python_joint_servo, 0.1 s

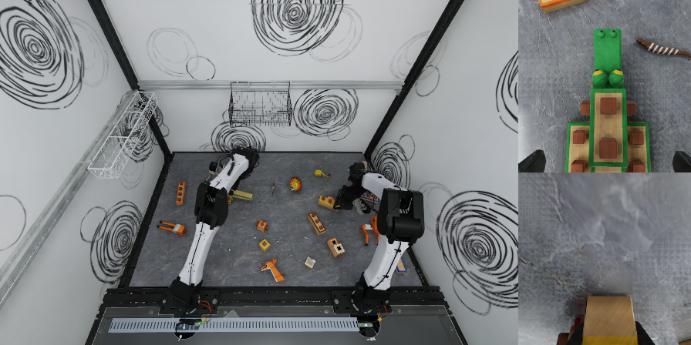R joints -7 114 80 -50 -14 111, 387 -305 28, 11 24 -97, -90 44 1, 31. L joints -23 144 136 -90 -36 -104, 460 217 89, 13 58 -80, 98 -22 0, 91. Camera -126 65 886, 64 -1 -77, 0 -100 1
right.servo_j([-0.122, 1.998, 1.390, -0.875, -0.251, 1.930])
right.gripper.move(0.031)
left.servo_j([-0.405, 2.518, 2.382, -1.579, -0.634, -1.810])
left.gripper.move(0.091)

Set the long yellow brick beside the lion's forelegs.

right.servo_j([-0.119, 1.968, 1.429, -0.971, -0.251, 1.916])
right.gripper.move(0.019)
